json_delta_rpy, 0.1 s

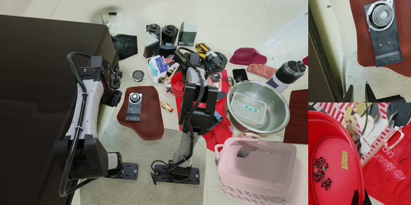R 436 -210 141, 30 -23 -93, -81 -57 -12, 3. L 254 160 257, 18 -6 -98, -26 -97 1, 14. Camera -96 -40 917, 48 3 -88, 7 -100 0

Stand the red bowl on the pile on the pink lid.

{"right": {"position": {"x": 8.3, "y": 4.6, "z": -1.4}, "rotation": {"roll": -0.3, "pitch": 0.0, "yaw": -7.3}, "grip": 0.00}}
